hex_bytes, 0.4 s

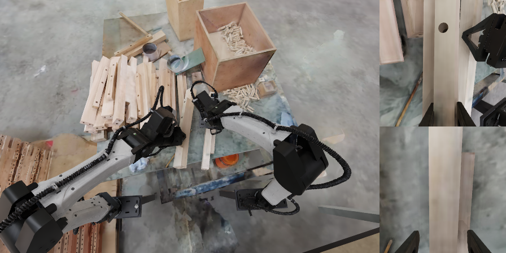R 109 688 286, 5 95 30, 99 -2 -11, 54. L -21 622 196, 52 80 29, 84 -53 -4, 24. Camera 735, 2 93 36, 100 -2 0

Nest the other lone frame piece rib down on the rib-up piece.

7EF7F587680B8007F1FFF81B7707798E47ED879FFF
